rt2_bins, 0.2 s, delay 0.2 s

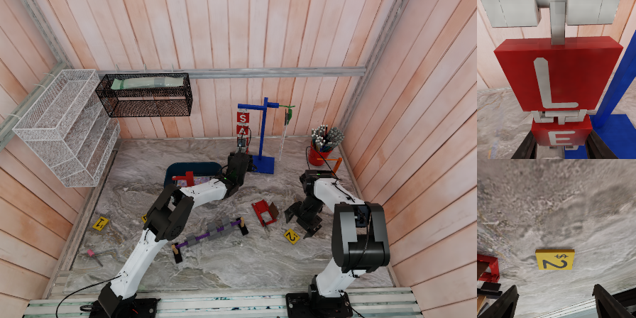R 238 -276 58, -16 20 -97, -77 -64 0, 75. L 564 -89 113, 95 -17 -25, -17 -98 1, 46. Camera -114 -51 893, 64 -2 -77, -3 -100 0

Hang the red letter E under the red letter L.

0 128 128 128 128 128 128 43 128 128 129 128 128 128 139
